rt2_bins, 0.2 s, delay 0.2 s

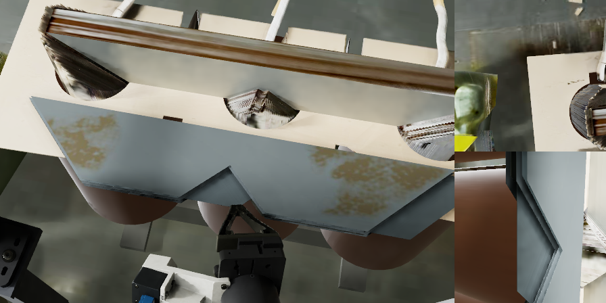R 88 -21 49, 77 37 -52, 53 7 84, 61. L 278 354 312, 47 0 -88, 1 -100 0, 93. Camera -96 -66 705, 39 11 -91, 28 -96 0

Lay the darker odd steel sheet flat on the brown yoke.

0 140 134 121 129 127 128 89 128 128 128 128 128 128 0
